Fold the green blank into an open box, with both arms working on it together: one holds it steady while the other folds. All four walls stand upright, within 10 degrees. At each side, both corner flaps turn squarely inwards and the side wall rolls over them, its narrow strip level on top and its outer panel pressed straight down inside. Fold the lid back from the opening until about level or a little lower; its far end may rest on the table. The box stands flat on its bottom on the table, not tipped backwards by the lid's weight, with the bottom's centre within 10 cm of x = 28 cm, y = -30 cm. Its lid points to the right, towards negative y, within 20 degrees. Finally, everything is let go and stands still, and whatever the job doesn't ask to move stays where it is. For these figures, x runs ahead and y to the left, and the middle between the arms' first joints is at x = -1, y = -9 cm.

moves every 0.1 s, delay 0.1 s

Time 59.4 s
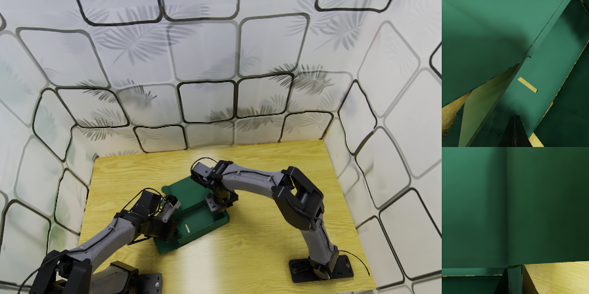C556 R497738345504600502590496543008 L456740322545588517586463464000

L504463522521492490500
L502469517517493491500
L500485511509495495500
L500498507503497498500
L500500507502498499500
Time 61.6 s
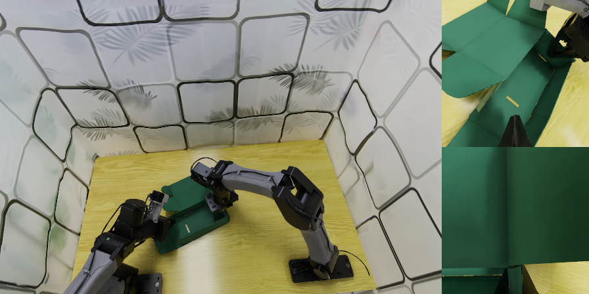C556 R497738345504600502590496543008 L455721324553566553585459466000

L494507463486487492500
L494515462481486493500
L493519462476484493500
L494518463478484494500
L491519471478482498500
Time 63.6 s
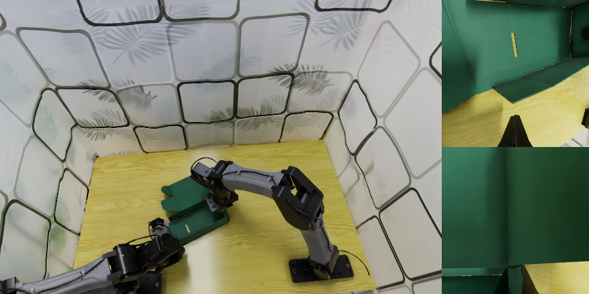C556 R497738345504600502590496543008 L464734307540583537581448528000

L504497520501505499500
L504495521502506499500
L505493522504506498500
L508490521505506498500
L510488521506506498500
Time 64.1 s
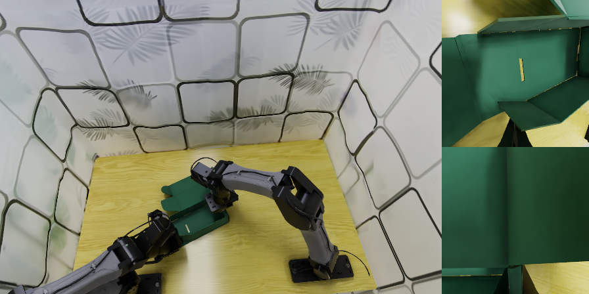C556 R497738345504600502590496543008 L461736315537585537581451531000

L513487520505505498500
L515485521505504498500
L516485519505504497500
L515486516504503497500
L512487511504503498500
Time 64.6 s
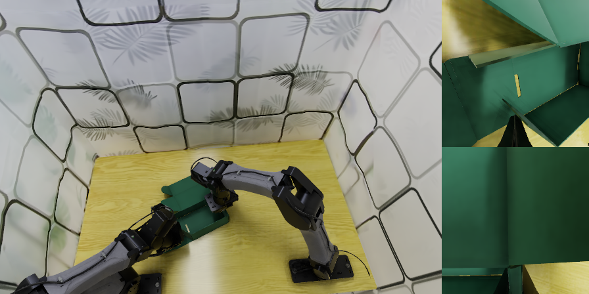C556 R497738345504600502590496543008 L462738319535586536583454530000

L509488508503502498500
L508487507503502498500
L507488506503502498500
L507488506503502498500
L507488506503502498500
L499482505503502498500
L492475505503502498500
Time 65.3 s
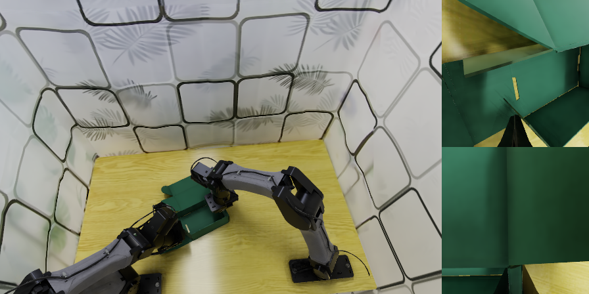C556 R497738345504600502590496543008 L463737320536586537583453529000

L484471503502502499500
L479474497500503501500
L478478493497504502500
L478479490496505503500
L470475485496501502540
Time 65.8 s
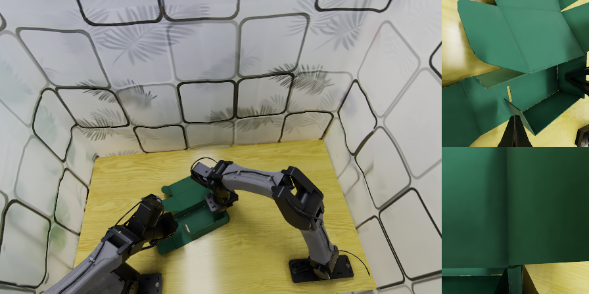C556 R497738345504600502590496543008 L455726325537583543581449529000

L462471480496497502540
L459479476496495502540
L464490472495496502521
L473501471493499502512
L486503475493502501500
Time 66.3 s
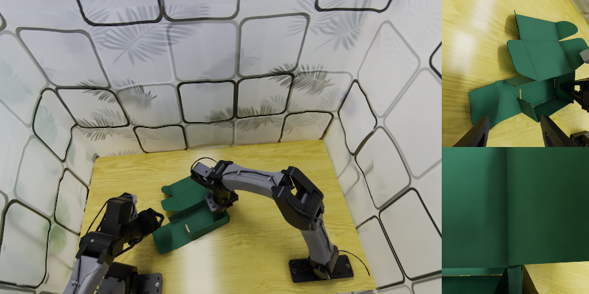C556 R497738345504600502590496543008 L439717322529582549577449539060

L496507480495503500500
L501508485497503499500
L501511487
L500516487496501499500
L500518488496500499500
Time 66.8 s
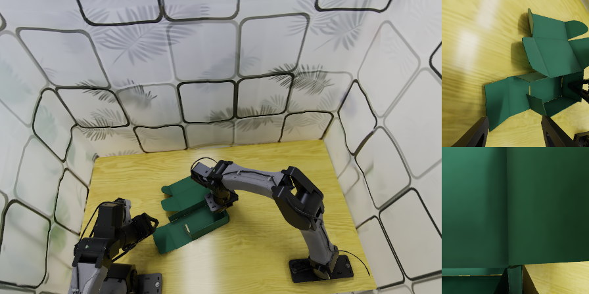C556 R497738345504600502590496543008 L437719319529583548577450540060

L500516490497500499500
L500514491498499499500
L500513493
L500510495
L500508496
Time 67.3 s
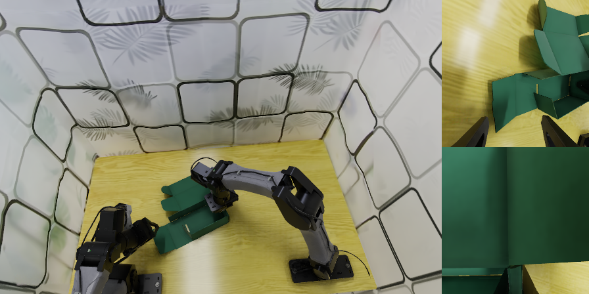C556 R497738345504600502590496543008 L437723317528584546577451541060

L500505498
L500504498
L501504498
L501504498
L501503498
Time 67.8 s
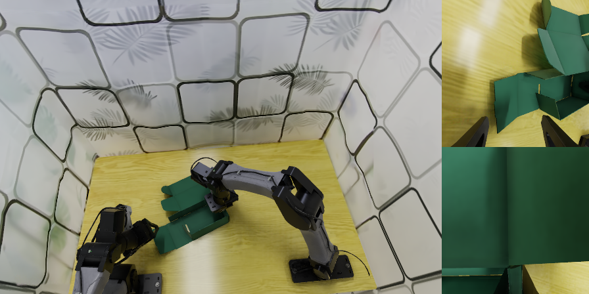C556 R497738345504600502590496543008 L437724317528584546577451542060

hold
hold
hold
hold
L499500510498500498495
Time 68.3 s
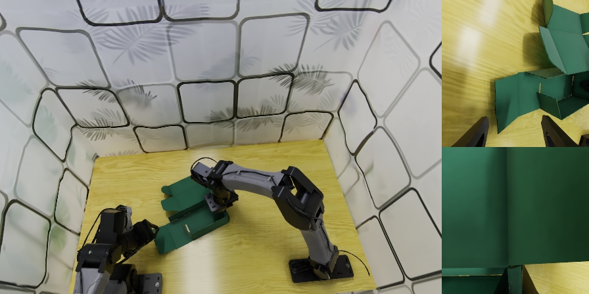C556 R497738345504600502590496543008 L437725316529584546577451542060

L497499519497501498495
L496499528495503497492
L497494533498506497492
L500489538502508497492
L502488540504508497492
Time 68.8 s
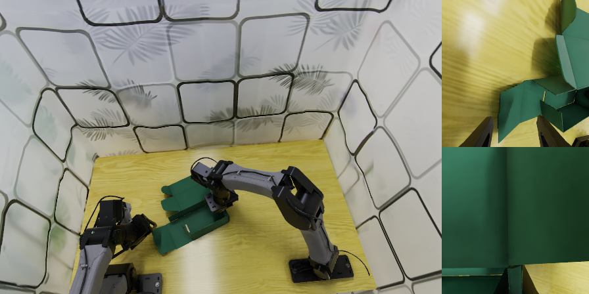C556 R497738345504600502590496543008 L435728323532587537573453550047

L505494539503508497492
L505498538502507497492
L504496529503506499492
L507497525505505499492
L510497521506504500492
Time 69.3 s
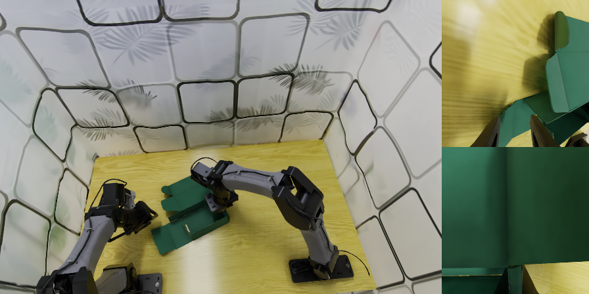C556 R497738345504600502590496543008 L435731333536587533573452548033

L511501519503504500492
L512503514502503500492
L510503510501501500492
L509503508501500500492
L508506504499500501492
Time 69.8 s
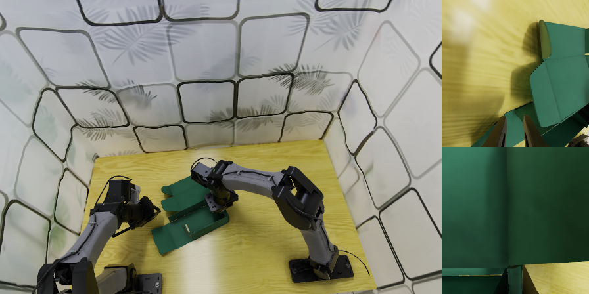C556 R497738345504600502590496543008 L438731337538585535574449543019

L507509501498500501493
L507512499497500502494
L505511499497500502495
L502509499498500502495
L499507499498500503495
